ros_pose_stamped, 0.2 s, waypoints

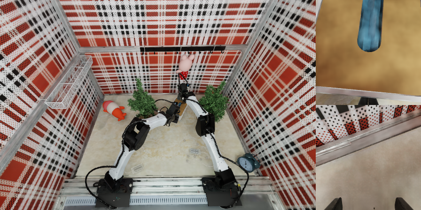R 657 -183 65, 67 -22 -70, -36 -93 -6, 56. L 458 -75 53, 59 -32 -75, -42 -91 5, 0. Camera -121 55 879, 65 0 -76, -1 -100 0
right_pose: {position: {x: 0.6572, y: -0.1835, z: 0.0654}, orientation: {x: 0.905, y: -0.181, z: 0.382, w: 0.045}}
right_gripper: {position: 0.0557}
left_pose: {position: {x: 0.4579, y: -0.0748, z: 0.0527}, orientation: {x: 0.914, y: -0.192, z: 0.342, w: 0.101}}
left_gripper: {position: 0.0000}

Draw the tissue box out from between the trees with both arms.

right_pose: {position: {x: 0.6461, y: -0.1778, z: 0.0421}, orientation: {x: 0.922, y: -0.158, z: 0.351, w: 0.049}}
right_gripper: {position: 0.0555}
left_pose: {position: {x: 0.4639, y: -0.0764, z: 0.0544}, orientation: {x: 0.913, y: -0.194, z: 0.346, w: 0.100}}
